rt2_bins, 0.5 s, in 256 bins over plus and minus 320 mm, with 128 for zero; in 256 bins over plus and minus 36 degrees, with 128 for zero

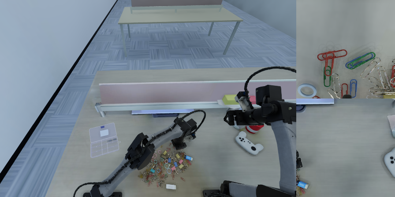R 272 -352 308, 48 0 -88, 0 -100 0, 93. L 266 -106 24, 1 -1 -100, -96 -28 0, 0. Camera -70 63 839, 68 0 -73, -2 -100 -2

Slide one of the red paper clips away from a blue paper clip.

0 128 128 128 128 128 128 0 128 128 128 128 128 128 255
